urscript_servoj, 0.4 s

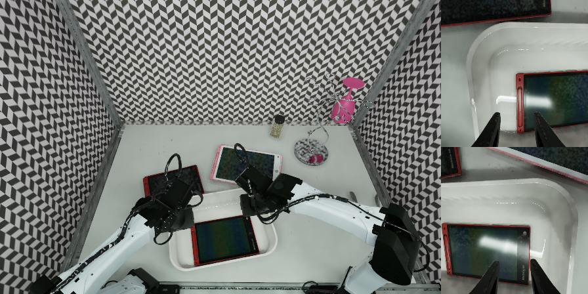R joints 52 95 75 -49 6 41, 246 -18 119, 29 20 -93, 20 -97 -14, 33. L joints -32 61 48 -57 -7 -42, 201 199 117, 33 -8 -94, 16 -98 14, 34. Camera -120 75 882, 63 0 -77, 1 -100 0
servoj([0.9097, 1.6632, 1.3068, -0.8617, 0.1114, 0.7077]) # right
rq_move(163) # right
servoj([-0.5663, 1.0629, 0.8310, -0.9884, -0.1261, -0.7275]) # left
rq_move(161) # left

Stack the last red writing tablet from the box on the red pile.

servoj([0.9543, 1.5634, 1.0785, -0.7836, 0.1269, 0.7702]) # right
servoj([-0.7728, 1.0532, 0.7173, -0.9560, -0.1863, -0.9526]) # left
rq_move(163) # left
